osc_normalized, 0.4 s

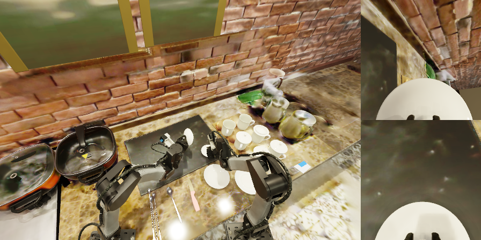R 438 -195 63, 76 22 -61, 28 -96 1, 16. L 426 -28 191, 93 -33 -14, 1 -35 93, 16. Camera -109 25 900, 69 -4 -72, -4 -100 1

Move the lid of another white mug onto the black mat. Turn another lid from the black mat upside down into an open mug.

[0.002, -0.001, -0.131, 0.002, -0.007, -0.006, 1.00, 0.011, 0.037, 0.124, -0.299, 0.016, 0.200, 1.00]
